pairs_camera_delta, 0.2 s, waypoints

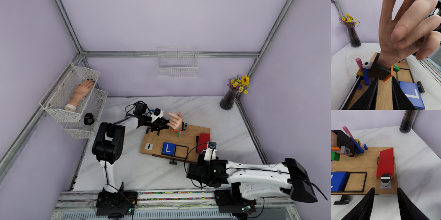R 216 240 767, 15 -23 96, 98 16 -12, 44. L 10 88 860, 98 19 8, -8 73 -68, 28. Camera 883, 1 -63 -77

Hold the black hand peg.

R: rotation rx=+0.0 ry=+0.1 rz=-0.1 grip=-1 | L: position x=+1 y=-13 z=-26 rotation rx=+3.2 ry=+3.0 rz=-0.5 grip=+1
